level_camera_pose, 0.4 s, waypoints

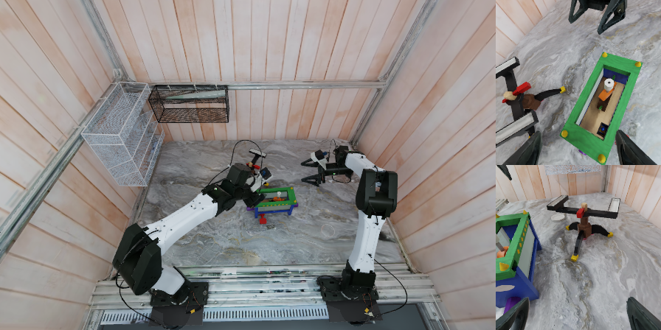R 252 758 574, -94 30 12, 14 4 99, 92. L 38 688 439, 56 64 52, 54 19 -82, 71. Camera 880, 0 78 63, 100 0 0
R563690394406530512514504599092 L510672360556564552554519418071

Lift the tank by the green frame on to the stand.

R563690394406531513514503599092 L504673358578561515517502402089
